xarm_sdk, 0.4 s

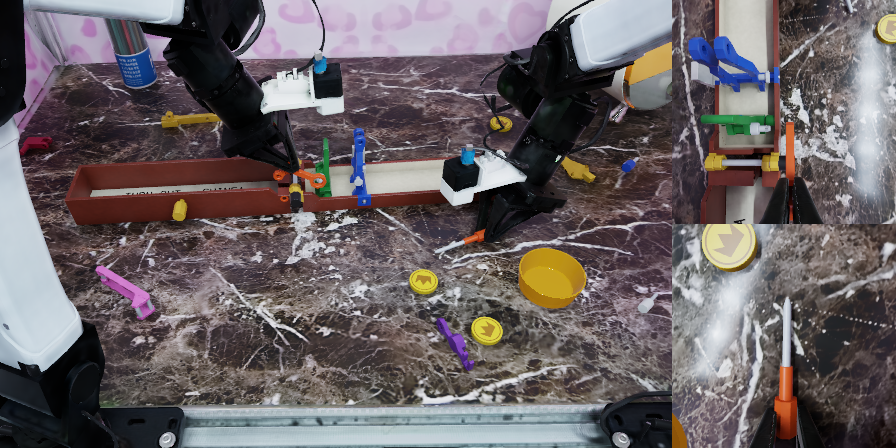R 276 -142 15, -21 38 -90, 93 36 -7, 12. L 313 110 103, 4 -47 -88, -100 -6 -1, 5. Camera -219 45 540, 70 1 -72, 0 -100 -2
right.set_servo_cartesian([276.4, -142.2, 14.7, -175.7, -25.6, 109.1])
right.set_gripper_position(110)
left.set_servo_cartesian([312.9, 110.4, 102.6, -179.1, -28.4, -87.0])
left.set_gripper_position(49)

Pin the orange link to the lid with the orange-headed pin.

right.set_servo_cartesian([275.5, -143.0, 14.6, -175.8, -25.6, 109.2])
right.set_gripper_position(248)
left.set_servo_cartesian([312.9, 110.4, 102.4, -179.2, -28.4, -87.1])
left.set_gripper_position(0)
